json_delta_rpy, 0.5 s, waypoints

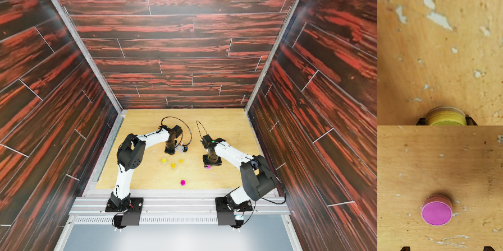R 214 -195 60, -1 -1 -100, 11 -99 1, 56. L 329 64 13, 0 1 -100, -99 16 0, 31. Camera -112 -56 884, 62 0 -79, 0 -100 0

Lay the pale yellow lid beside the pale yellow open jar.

{"right": {"grip": 0.61}, "left": {"position": {"x": -9.1, "y": 1.6, "z": 25.0}, "rotation": {"roll": 0.9, "pitch": 2.2, "yaw": 7.5}, "grip": 0.19}}
